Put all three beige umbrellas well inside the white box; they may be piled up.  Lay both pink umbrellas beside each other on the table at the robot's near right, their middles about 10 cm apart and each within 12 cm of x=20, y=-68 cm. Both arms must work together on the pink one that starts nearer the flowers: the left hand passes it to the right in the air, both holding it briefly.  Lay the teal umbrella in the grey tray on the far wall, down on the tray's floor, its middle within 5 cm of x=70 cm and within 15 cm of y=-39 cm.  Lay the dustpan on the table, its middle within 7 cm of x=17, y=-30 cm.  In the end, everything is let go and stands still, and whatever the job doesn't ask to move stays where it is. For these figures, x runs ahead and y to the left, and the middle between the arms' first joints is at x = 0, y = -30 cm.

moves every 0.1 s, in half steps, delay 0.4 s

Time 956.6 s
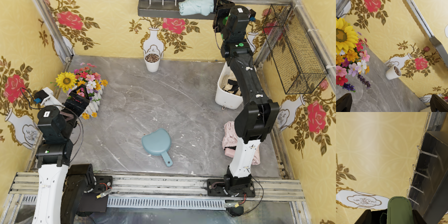C559 R554615447490493599502600508046 L421657367501515599564424511092

R505446482519500503490
R505448482519500503490
R505450482519500503490
R505450482519500503490
R505450482519500503490
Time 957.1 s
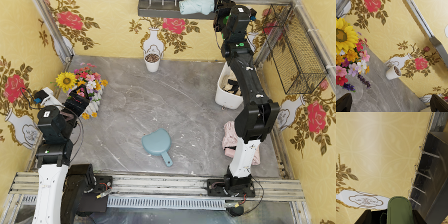C559 R554614447490492599502600509046 L421657367501515599564424511092

R505452482517500504490
R504452483516500502490
R505454482516500502490
R506452498522502499490
R506450513526504495490
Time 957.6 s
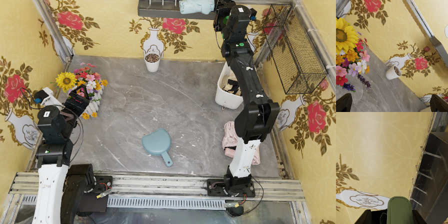C559 R554614447490491599502600510046 L421657367501515599564424511092

R504458533529506492490
R503474553526508491490
R504494564524508490490
R503500566521510489490
R506504559517510488490
R507500545515508489490
R507496532514506492490
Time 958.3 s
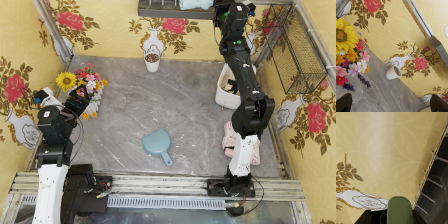C559 R553612453490484598506598517046 L421657367501515599564424511092

R508488518513506494490
R508492514509506492490
R508496509504506489490
R509502511501506487490
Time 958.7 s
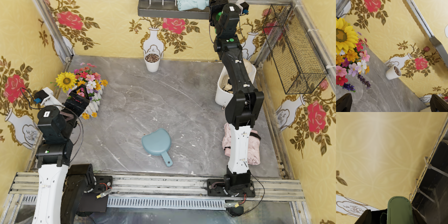C559 R552618464491482598513597519046 L421657367501515599564424511092

R507508512499506487490
R507514512496506486490
R507522512495506485490
R507528512493508483490
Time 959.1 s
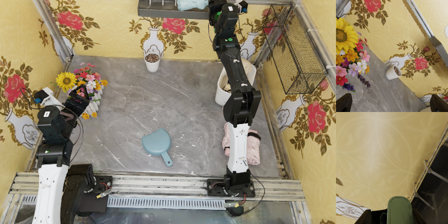C559 R552619466491482598517597520046 L421657367501515599564424511092

R508530514492506486490
R508530514493506488490
R506530515493506488490
R506532515494506492490
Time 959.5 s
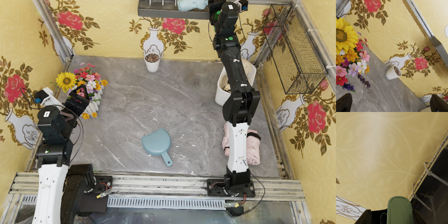C559 R552619467491483598523595519046 L421657367501515599564424511092

R506530515495506493490
R506530515494506496490
R506530515494506496490
R506530515494506496490
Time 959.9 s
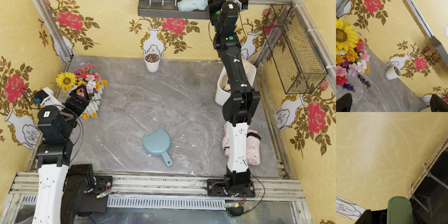C559 R552619467491484598528594518046 L421657367501515599564424511092

R506530515495504498490
R506530515495504498490
R506530515495504498490
R506530515495504498490
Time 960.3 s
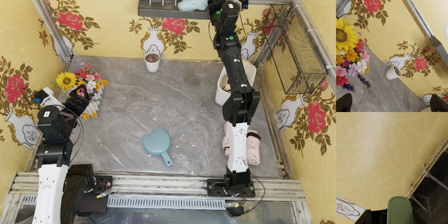C559 R552619467491485598530594517046 L421657367501515599564424511092

R506530515495504498490
R506530515495504498490
R506530515495504498490
R506528515496504500490
R506528513496504500490
R504528514496504500490
R503530512493502499490
R503530512493502499490
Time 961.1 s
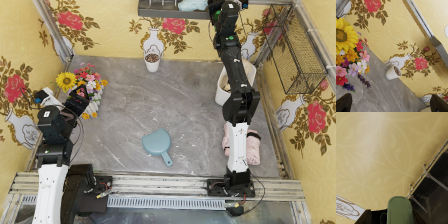C559 R552619467491484598530594518046 L421657367501515599564424511092

R503530512493502499490
R503530512493502499490
R505520511497498499519
R508512509504496500519
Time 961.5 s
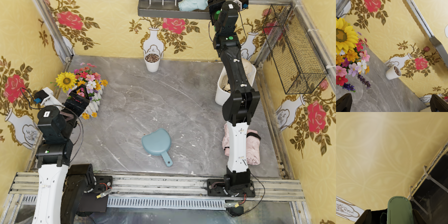C559 R553618467492484598531593518046 L421657367501515599564424511092

R530494504511496500517
R554498503506500499500
R562498477502502499500
R562498453499504498500
R544502426495504498500
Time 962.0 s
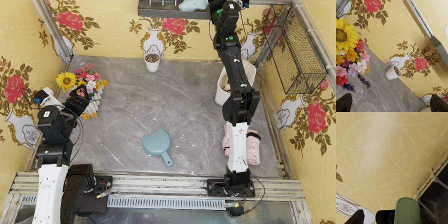C559 R553615466491478597530593524063 L421657367501515599564424511092

R524494409495502498500
R503482407
R495468404501496497528
R492458407506496498527
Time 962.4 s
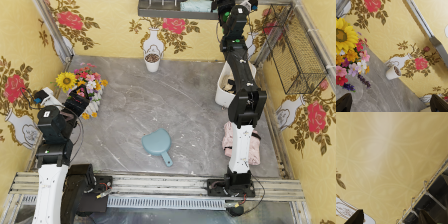C559 R563617464494476597529592525063 L421657367501515599564424511092

R491458410506496499515
R490458422508496499500
R488464433508496499500
R488468448506496498500
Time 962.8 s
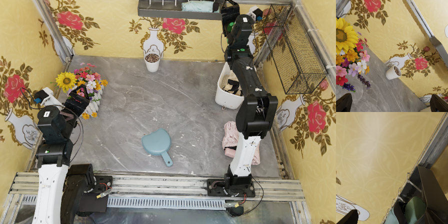C559 R566622453495483598530594518082 L421657367501515599564424511092

R489472455504496498500
R488472457504496498500
R488474453
R488472453504496498500
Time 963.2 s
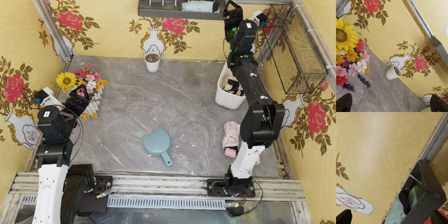C559 R566620445495483598530594518090 L421657367501515599564424511092

R488472453506496498500
R489472455506496498500
R489474459506496498500
R487470466506496498500
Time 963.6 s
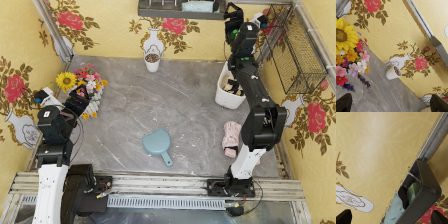C559 R566621442495484599530594517090 L421657367501515599564424511092

R487468471506496499500
R487470471506496499500
R488470472506496499500
R487470471506496499500
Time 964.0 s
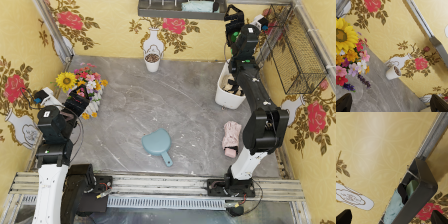C559 R566621439495484599531594517090 L421657367501515599564424511092

R487470471506496499500
R487470471506496499500
R487470471506496499500
R487470471506496499500
R487470475506496499500
R489480485
R492496497
R495508504
R495510504
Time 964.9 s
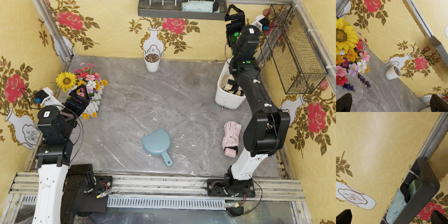C559 R566619437495482598530593518090 L421657367501515599564424511092

R495510504
R495510504
R495510504
R495510504
R495510504
R495510504
R497510503
R498510505
R500508504
R500508504
R500508504
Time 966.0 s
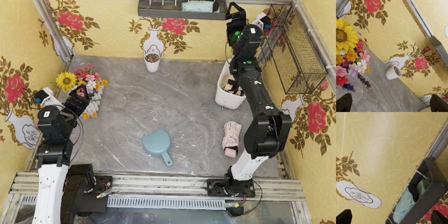C559 R565616435494480598530593521090 L421657367501515599564424511092

R500508504
R500508504
R500508504
R500508504
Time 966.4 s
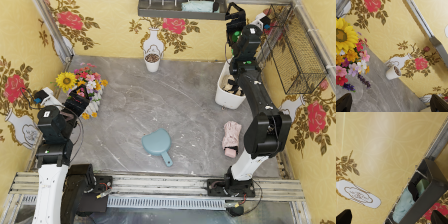C559 R565616435494480598530593521090 L421657367501515599564424511092

R500508504
R500508504
R500506504
R500506504
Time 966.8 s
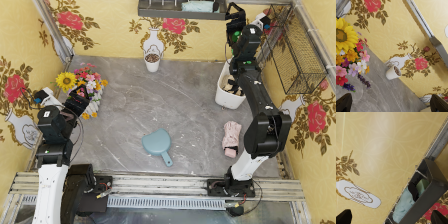C559 R565616435494480598531593521090 L421657367501515599564424511092

R500506504
R500506504
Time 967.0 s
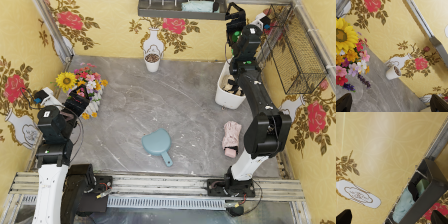C559 R565616435494480598531593521090 L421657367501515599564424511092

done
